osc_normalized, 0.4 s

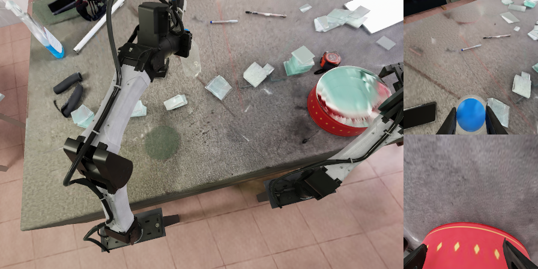R 257 -698 60, 16 10 -98, -99 0 -16, 88. L 514 -36 277, 69 -48 -54, -58 -81 -1, 32. Camera -1 -12 776, 35 0 -94, -23 -97 -9

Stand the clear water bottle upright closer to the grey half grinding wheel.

[0.000, 0.000, 0.000, 0.008, 0.000, 0.000, -0.92, 0.137, 0.018, -0.211, -0.002, -0.006, 0.044, 0.70]
